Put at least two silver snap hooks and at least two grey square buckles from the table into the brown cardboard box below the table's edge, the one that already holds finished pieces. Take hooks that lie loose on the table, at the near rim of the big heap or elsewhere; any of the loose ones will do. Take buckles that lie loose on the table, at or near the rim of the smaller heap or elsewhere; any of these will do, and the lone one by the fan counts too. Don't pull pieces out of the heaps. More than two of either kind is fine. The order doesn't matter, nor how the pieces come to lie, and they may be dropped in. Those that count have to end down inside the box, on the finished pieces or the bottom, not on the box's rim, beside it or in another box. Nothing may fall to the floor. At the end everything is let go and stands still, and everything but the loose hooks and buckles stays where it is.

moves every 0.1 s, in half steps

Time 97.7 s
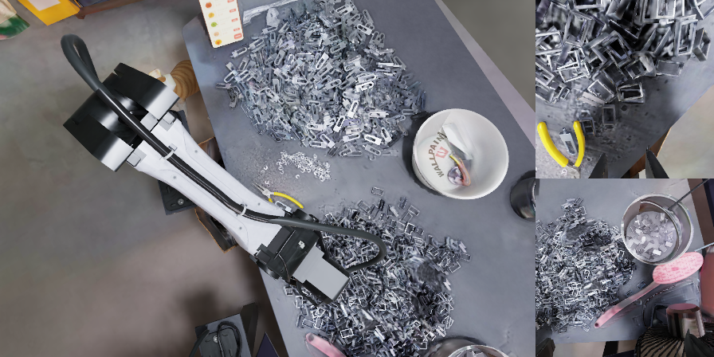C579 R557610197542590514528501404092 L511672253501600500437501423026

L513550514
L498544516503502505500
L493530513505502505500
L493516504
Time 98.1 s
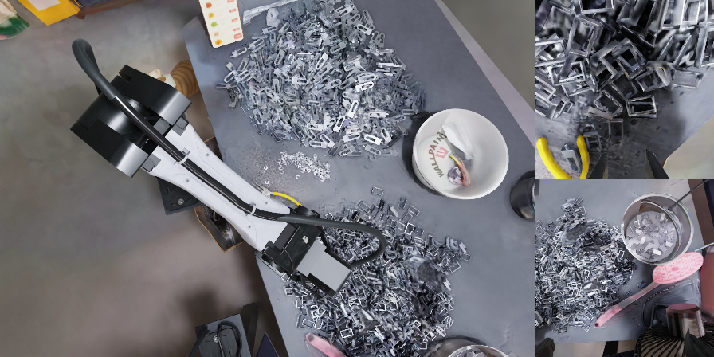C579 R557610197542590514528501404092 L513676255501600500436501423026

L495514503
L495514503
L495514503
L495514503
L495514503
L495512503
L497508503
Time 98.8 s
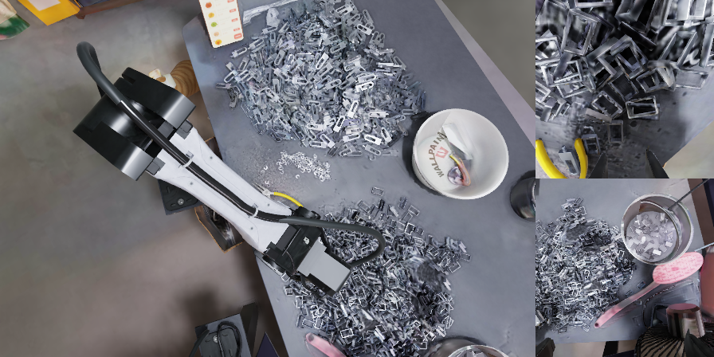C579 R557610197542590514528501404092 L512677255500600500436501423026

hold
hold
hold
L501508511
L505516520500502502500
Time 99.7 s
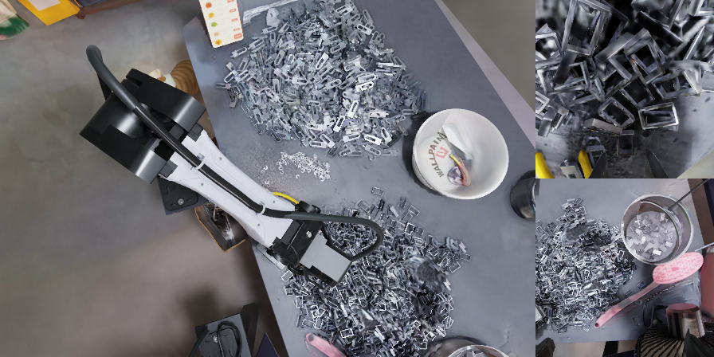C579 R557610197542590514528501404092 L513682257500600501435500424026

L499518504
L499514504
L500508502
hold
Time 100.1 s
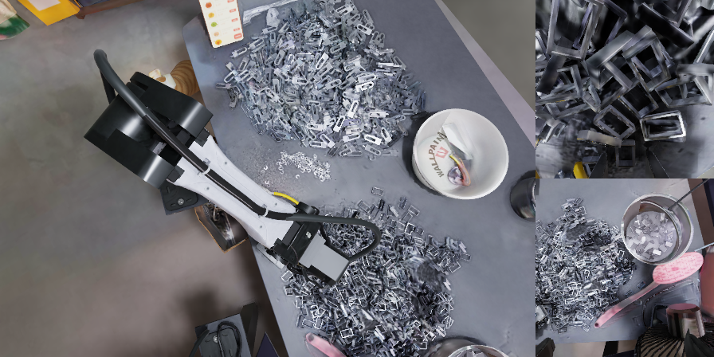C579 R557610197542590514528501404092 L513684257500600501435500424026

hold
hold
hold
L502500500498500500474
L500500500498500500474
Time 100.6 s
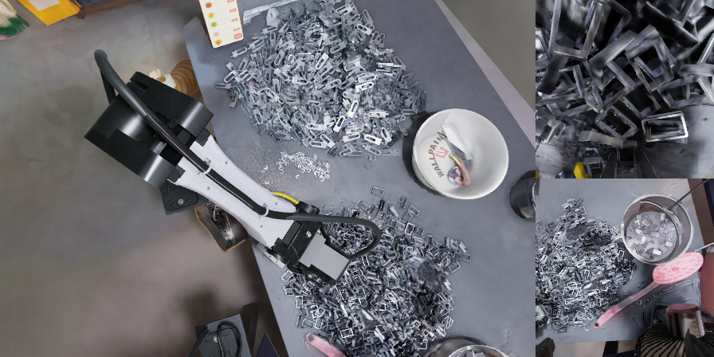C579 R557610197542590514528501404092 L513684258500600501435500424014

L500500500500500500487
L500498500500500500487
L500498500500500500487
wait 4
L508480494497500495490
L517462488494500492490
L489432501495470495490
L464400513495438495490
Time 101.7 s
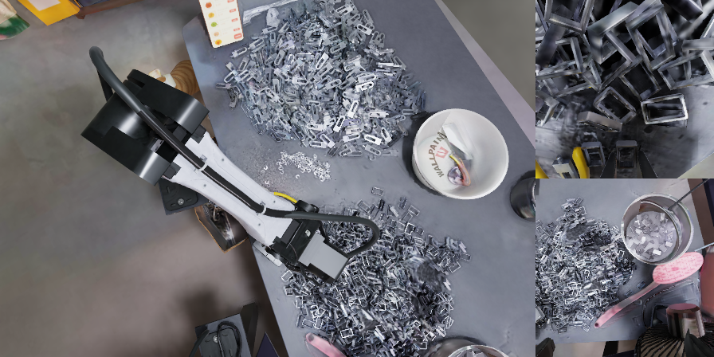C579 R557610197542590514528501404092 L510681260497600503439500421014

L433410518494422490490
L405444524494416490490
L374482524499418498490
L367494514500418500490
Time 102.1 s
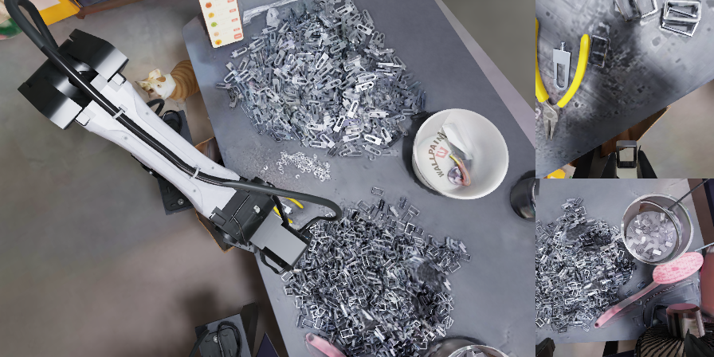C579 R557610197542590514528501404092 L493673265499600501472501404014

L395512500499422498490
L420530496497424495490
L457542499499444498490
L484544500499462498490
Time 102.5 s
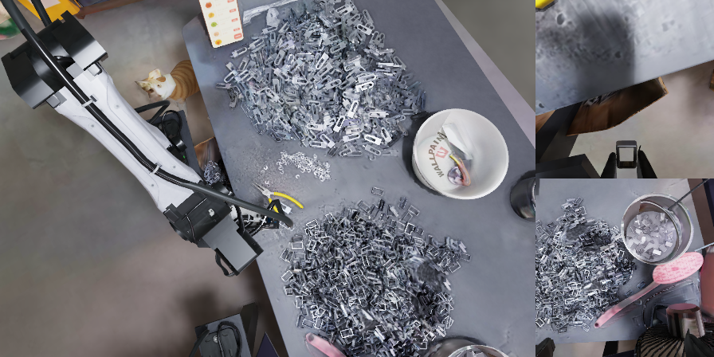C579 R557610197542590514528501404092 L481678265499600500501500400014

L503538505499480498490
L507536512500490500490
L503522511
L502508507
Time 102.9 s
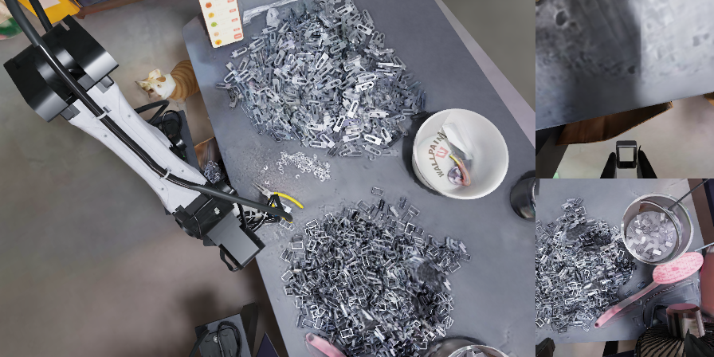C579 R557610197542590514528501404092 L481684266500600500507500400014

hold
hold
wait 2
L500500498500500500514
L500500498500500500508
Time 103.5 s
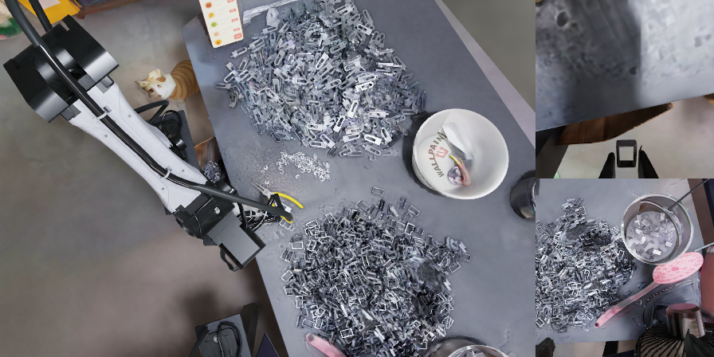C579 R557610197542590514528501404092 L482684266500600500507500400019

L500500498500500500505
hold
hold
hold
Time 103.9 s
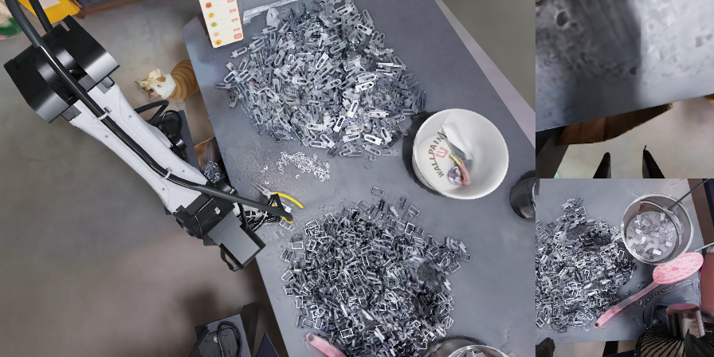C579 R557610197542590514528501404092 L482684266499600500507500400021

hold
L508472492495484497515
L517446484492468492515
L547412477492440492508
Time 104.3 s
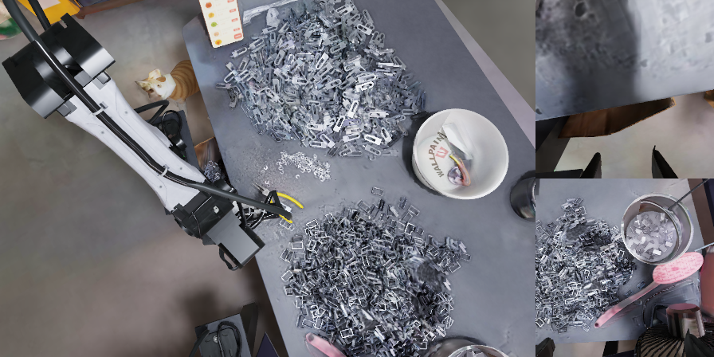C579 R557610197542590514528501404092 L481680267499600501515501401035

L580388471494416492500
L615414471495402495500
L632452474499396498500
L623486479502404500500
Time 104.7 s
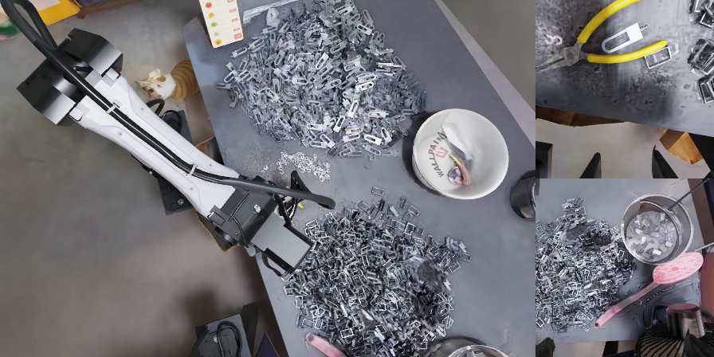C579 R557610197542590514528501404092 L500669262500600500558500419036

L610498480500414500500
L575514490499442498500
L545528501499466498500
L523534508499482498500
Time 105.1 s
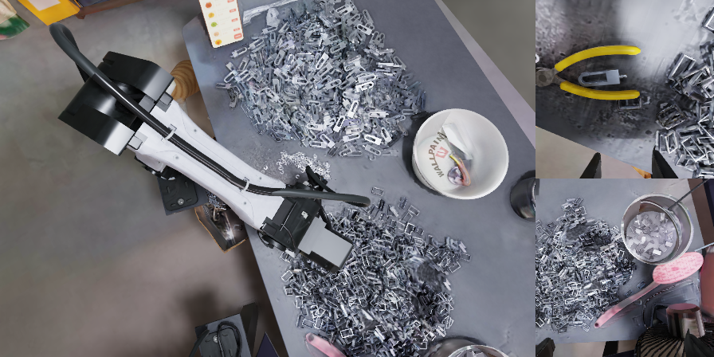C579 R557610197542590514528501404092 L512673261500600500578500438036

L513540514500490500500
L498532516501494502500
L493518513503496505500
L494506507
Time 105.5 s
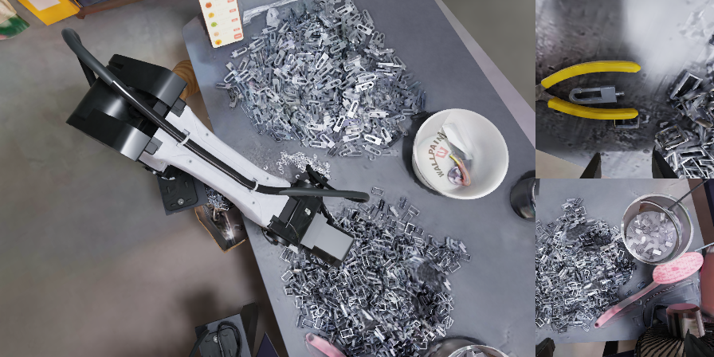C579 R557610197542590514528501404092 L513677262501600500580499440036

L497504505
L497504505
L497502505
L497502505
L497502503
L497502503
L497502503
L497502503
L497502503
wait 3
L501512502500496500500
L505522503
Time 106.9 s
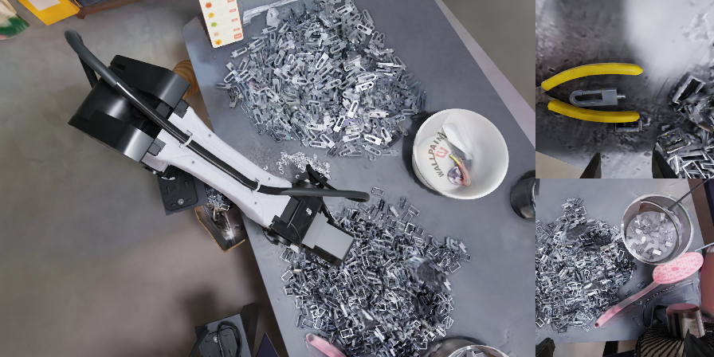C579 R557610197542590514528501404092 L513678263500600500580500441036

L503530503
L499532504
L498526501
L496520501
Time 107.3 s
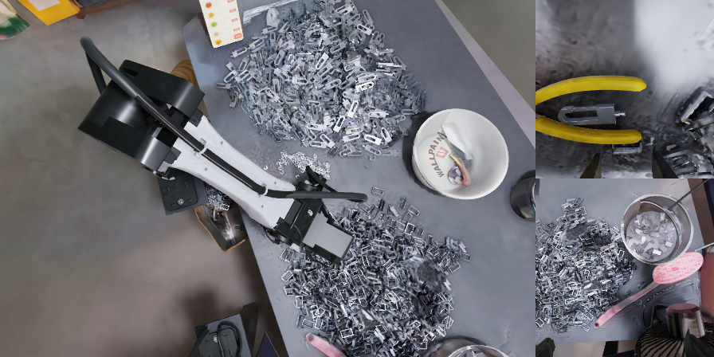C579 R557610197542590514528501404092 L513683263500600500581500441036

L498510501
L498504500
hold
hold
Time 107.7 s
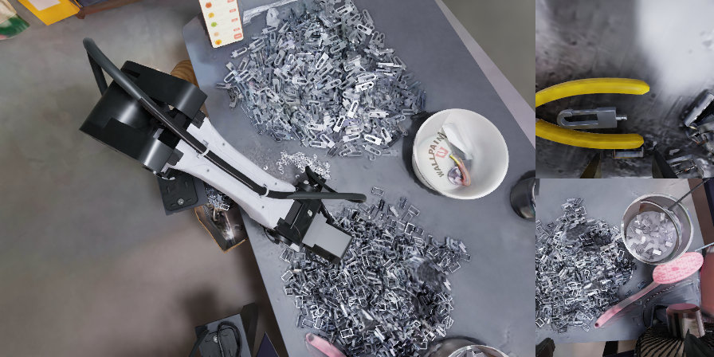C579 R557610197542590514528501404092 L513684263500600500581500441036

L500502500500498500464
L500502500500498500464
L500502500500498500477
L500502500500498500477
L500502500500498500477
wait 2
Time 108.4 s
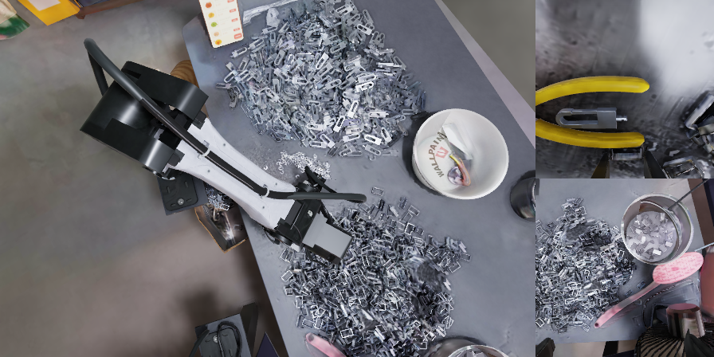C579 R557610197542590514528501404092 L513684263500600500582500442024

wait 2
L510484494497500495490
L517466490496500491490
L485438492496524493490
L454410495497546495490
L421414494496560493490
L397440491496564493490
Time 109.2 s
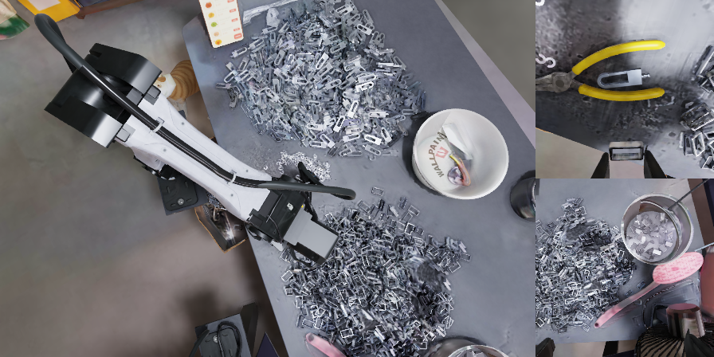C579 R557610197542590514528501404092 L503674264500600500571501429024

L377476498499564498490
L374494501499560498490
L397512501499554498490
L419526500499546498490
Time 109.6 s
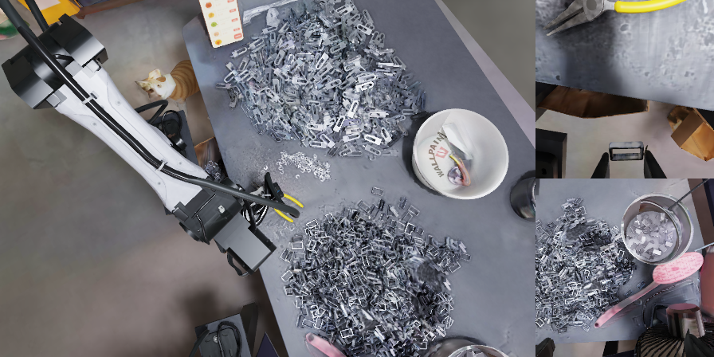C579 R557610197542590514528501404092 L483674265499600501547501412024

L456538501499530498490
L485542502497518497490
L503536505499512498490
L508532510500510500490
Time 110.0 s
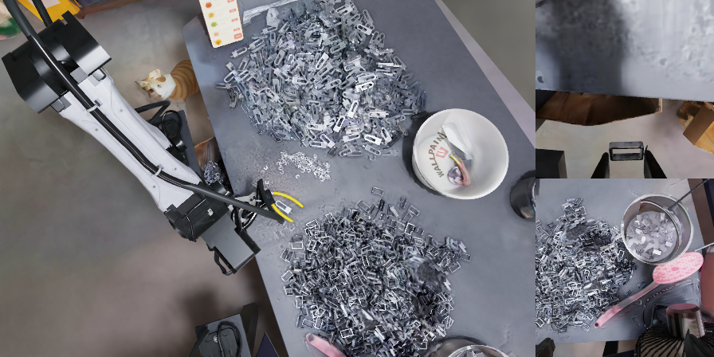C579 R557610197542590514528501404092 L480682265500600500540500409024

L506520510502510500490
L502508507500508500490
L501500502498508500490
L502498500499508498490
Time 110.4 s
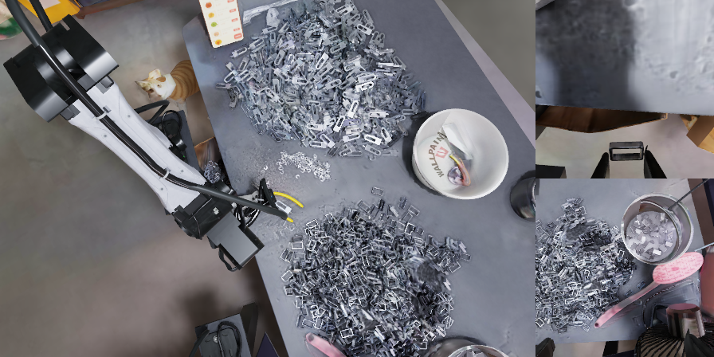C579 R557610197542590514528501404092 L481684266499600501539501408024

L500498498499506498490
L500496498499506498490
L500496498499506498490
L500496498499506498490
L500496498499506498490
L500496498499506498490
L500496498499506498490
hold
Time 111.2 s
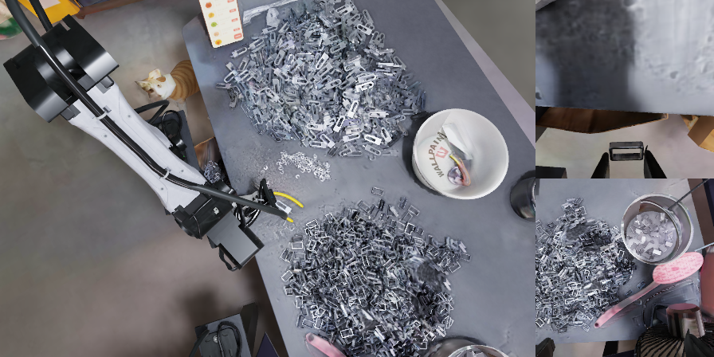C579 R557610197542590514528501404092 L481684266499600500538501408024

L502496499
hold
hold
hold
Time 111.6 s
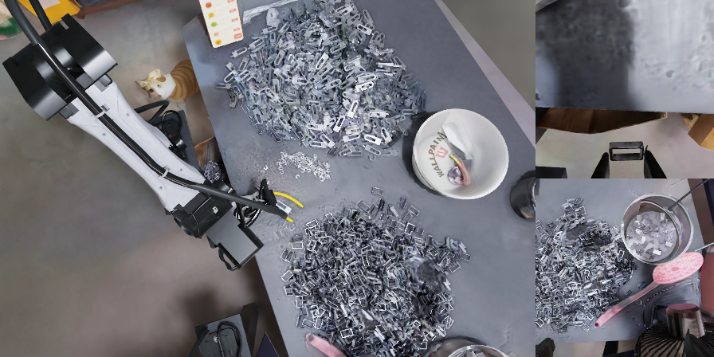C579 R557610197542590514528501404092 L481684266500600500537500407024

L500498500500500500514
L500498500500500500508
L500500500500500500506
hold
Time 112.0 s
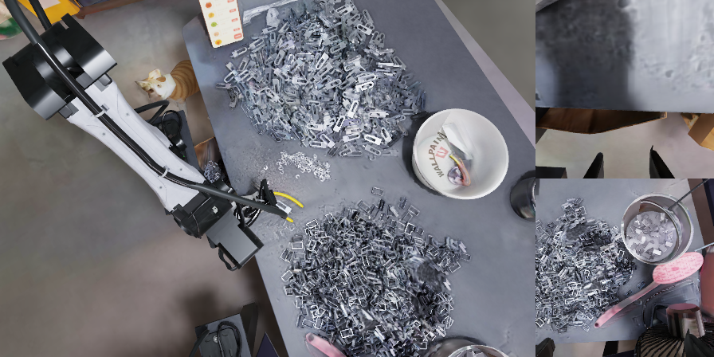C579 R557610197542590514528501404092 L481684266500600500537500407032

hold
hold
hold
L508474494497504497500
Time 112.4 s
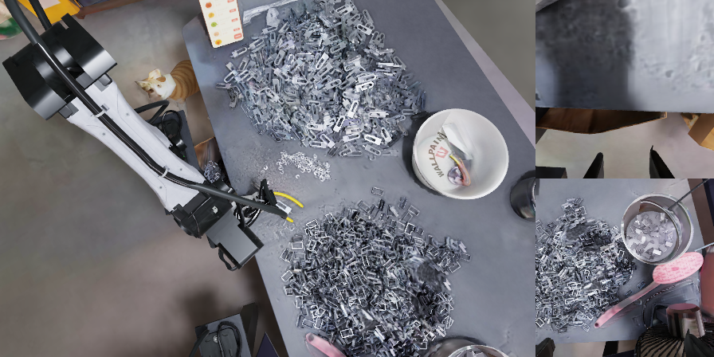C579 R557610197542590514528501404092 L481683266500600500537500407032

L514450485493510494500
L515420516493518494500
L517398546496524493500
L511418587497530495494
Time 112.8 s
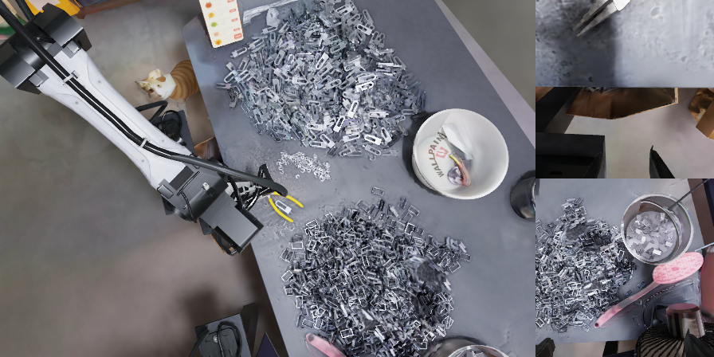C579 R557610197542590514528501404092 L479673274498600501532501405030

L512446608495536495494
L510470624497542495500
L506486631499552498500
L499498634502560500500
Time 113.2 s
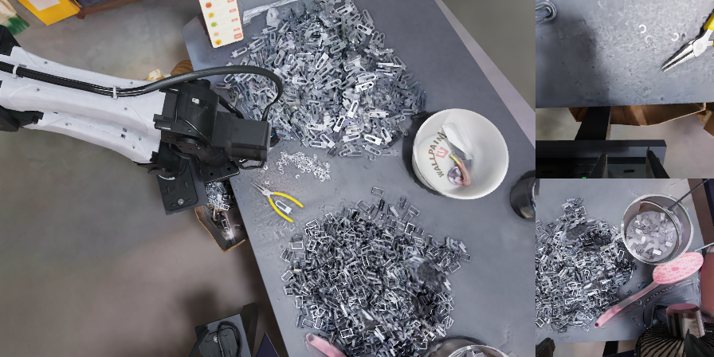C579 R557610197542590514528501404092 L482667297502600499528499404027

L492502636501566504500
L490502636501568504500
L496500637500570502500
L505494642500568498500
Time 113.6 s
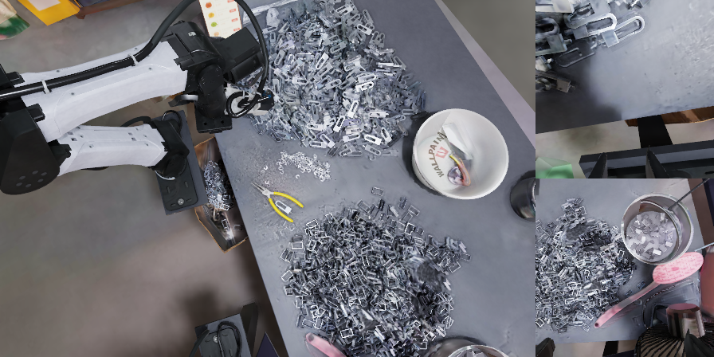C579 R557610197542590514528501404092 L479669320498600498511499401027

L510488647501566496500
L510492632503558497500
L509498618503550497500
L503514577503536497500
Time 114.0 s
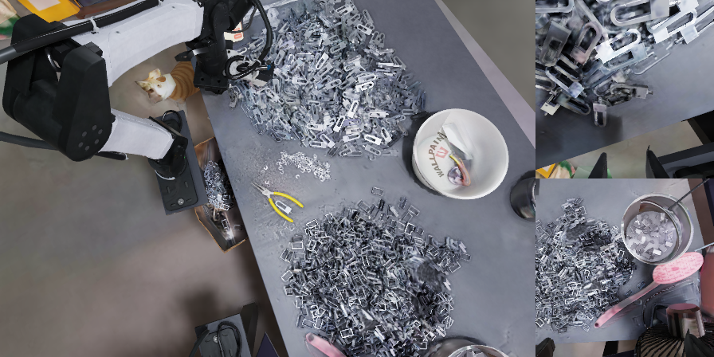C579 R557610197542590514528501404092 L479670340498600499488499401027

L500528548503524497500
L496538524500514498500
L490548508496508501500
L488538497493504502500
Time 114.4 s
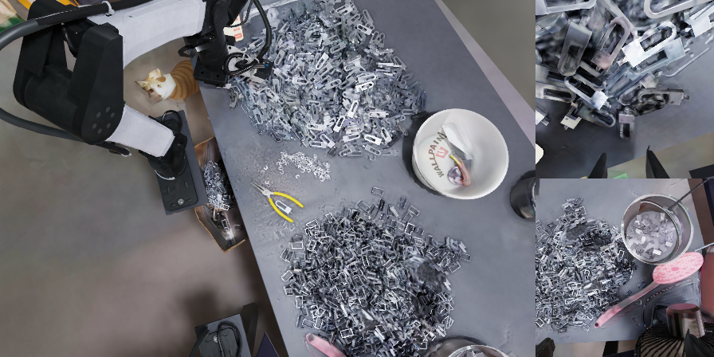C579 R557610197542590514528501404092 L478676345500600502480502402027

L493520496494502500500
L496508499
L498508500
L500508500
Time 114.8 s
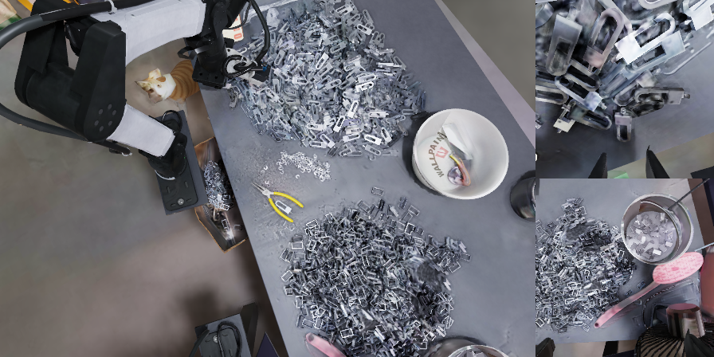C579 R557610197542590514528501404092 L478677345499600501479501402027

L500506500
L500506500
L500506500
L500506500
L500506500
L502506499
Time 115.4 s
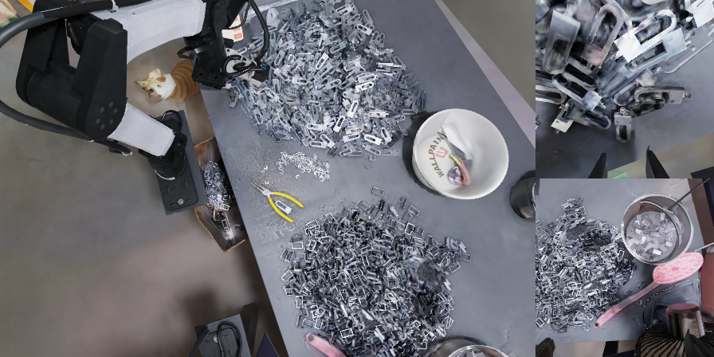C579 R557610197542590514528501404092 L477677345499600500479500402027

L504504499
L504502499
hold
hold
hold
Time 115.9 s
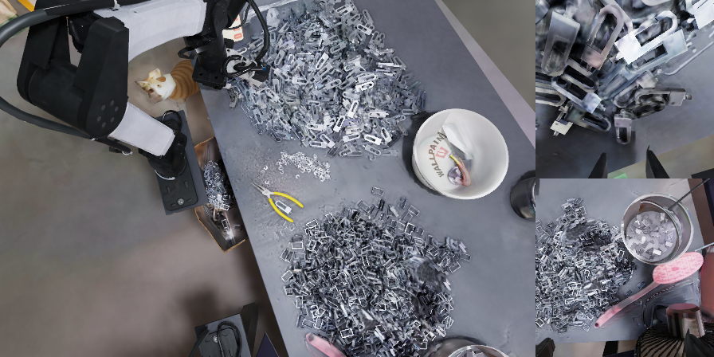C579 R557610197542590514528501404092 L477677345499600500479500402027

hold
hold
hold
hold
L490506506500498500500
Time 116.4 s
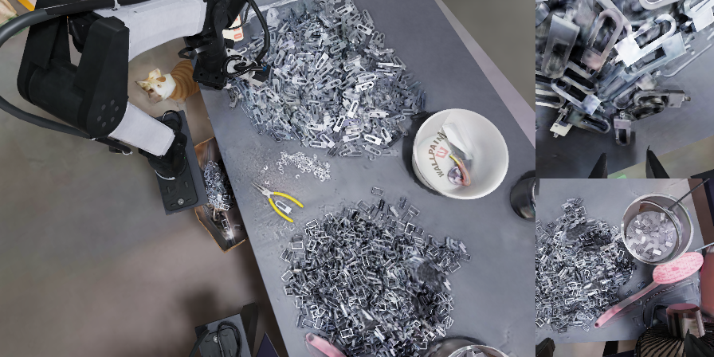C579 R557610197542590514528501404092 L478678345500600500480500402027

L481514512502496500500
L482520506
L488522497
L493522496
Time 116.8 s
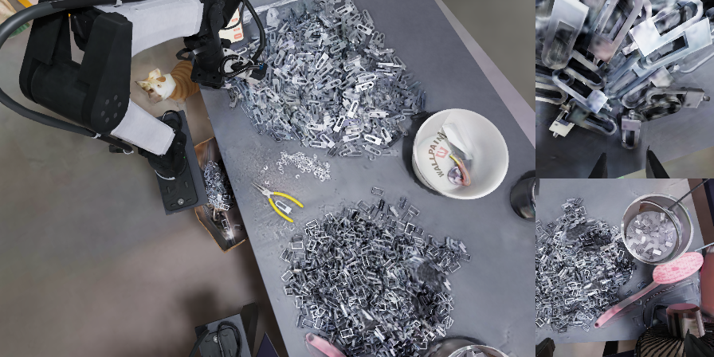C579 R557610197542590514528501404092 L476680346501600501482501402027

L495524497
L495520497
L493516494
L495510497
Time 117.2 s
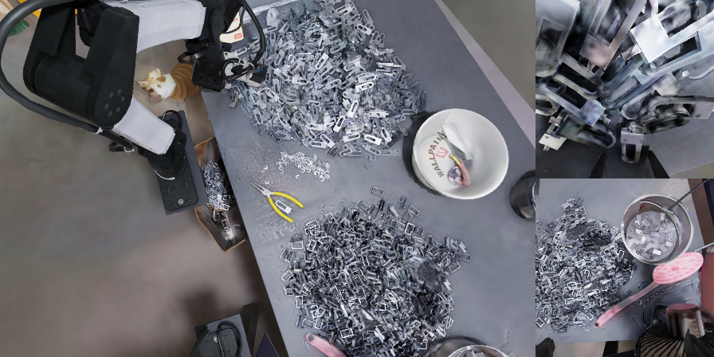C579 R557610197542590514528501404092 L476683346501600500482501402027

L495506497
L495502497
L495502497
L495502497
L497502497
L497502497
L496502499
L496502499
L497502497
L497500497
L496500499
L496500499
L496500499
L496500499
L496500499
L496500499
L496500499
L496500499
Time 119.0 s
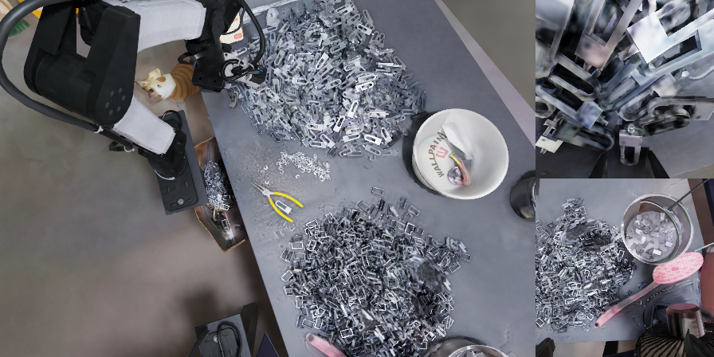C579 R557610197542590514528501404092 L476684346500600500481500402027

L496500499
hold
hold
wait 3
L500500500500500500474
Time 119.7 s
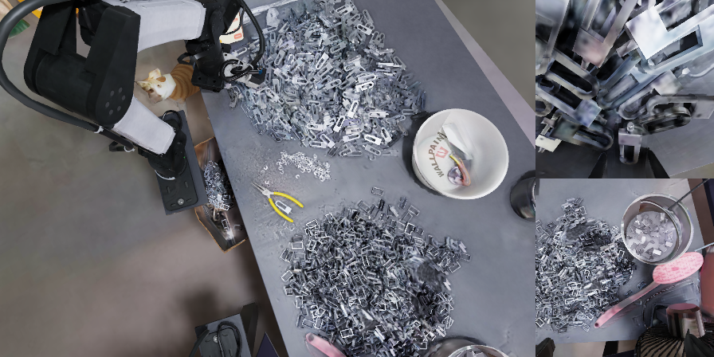C579 R557610197542590514528501404092 L475684346500600500481500402019

L500500500500500500474
L500500500500500500489
L500500500500500500489
L500500500500500500489
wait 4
L506478510502500499490
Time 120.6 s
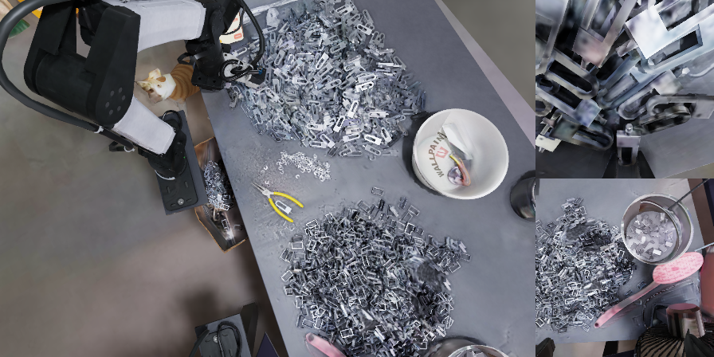C579 R557610197542590514528501404092 L475684346499600500481500402011

L510458519507500496490
L522430479509518496490
L535408445512536493490
L543424402510544494490
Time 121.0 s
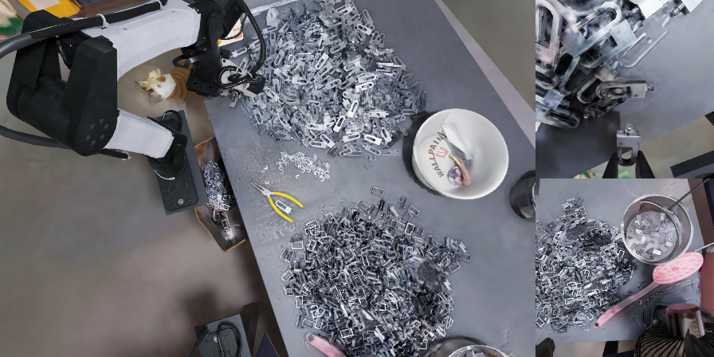C579 R557610197542590514528501404092 L476675336498600499470498405012

L547456380506542493490
L543484362501536496490
L539496355500528498490
L539498355500522498490
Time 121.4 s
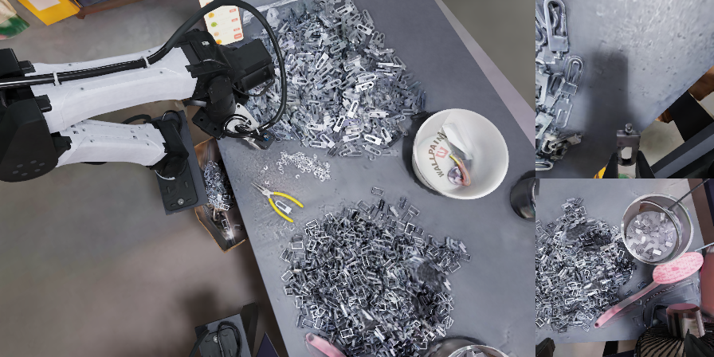C579 R557610197542590514528501404092 L484671313499600501440500420012

L535498354500516498490
L523498353499512498490
L513498353498508500490
L489498355498508500490
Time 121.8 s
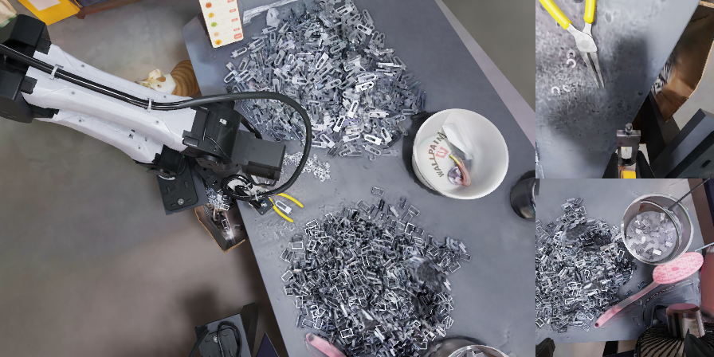C579 R557610197542590514528501404092 L485673288497600502423499436012

L475492355497510495490
L471504377496506493490
L472522400494504492490
L486536443495496497490
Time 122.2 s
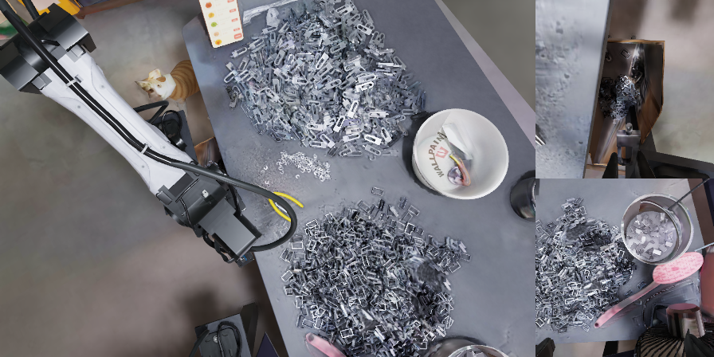C579 R557610197542590514528501404092 L481675269501600501415501447011

L491546479498490500490
L500546502501490502490
L504540507
L503522503
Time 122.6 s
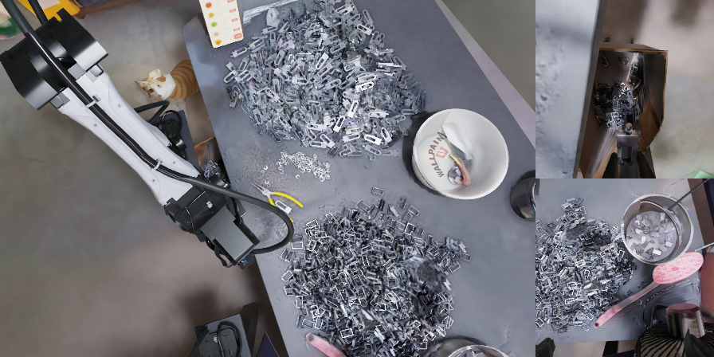C579 R557610197542590514528501404092 L480683269500600501417501444011

L502510500
L503502497
L503502497
L503502497
L501502496
L501502496
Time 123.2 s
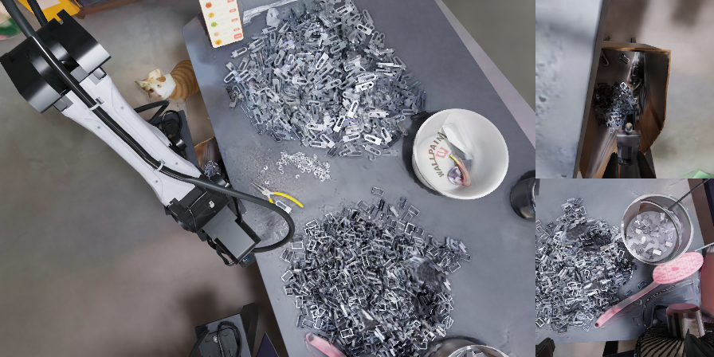C579 R557610197542590514528501404092 L481683269500600501418501443011

hold
hold
hold
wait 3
L500500498500500500514
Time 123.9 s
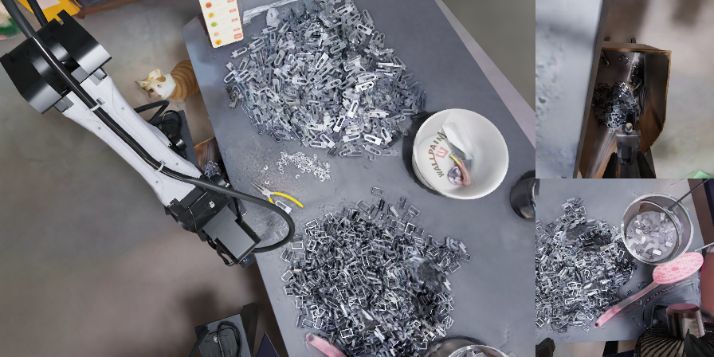C579 R557610197542590514528501404092 L481684269500600501418501443012

L500500498500500500508
L500500498498500500505
hold
hold
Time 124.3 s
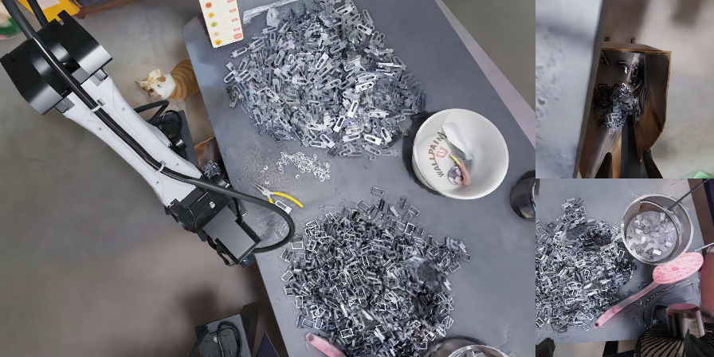C579 R557610197542590514528501404092 L481684269500600501418501443020

hold
hold
L500472498498498500540
L500446498497496497540
